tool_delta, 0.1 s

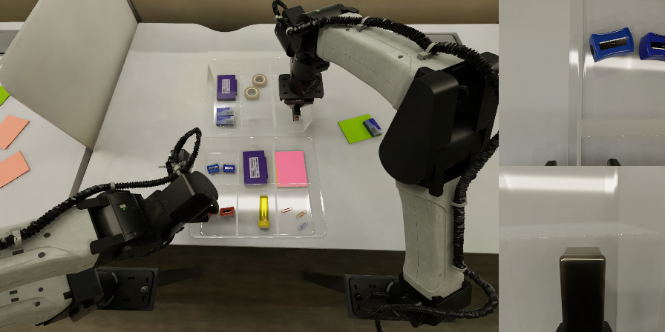R 121 484 400, 4 98 17, 100 -5 1, 18. L -129 500 143, 10 86 50, 99 -13 2, 30. Camera 544, -1 91 40, 100 1 0

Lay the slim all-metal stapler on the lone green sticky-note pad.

R503510434500502506482 L500500500500500500501
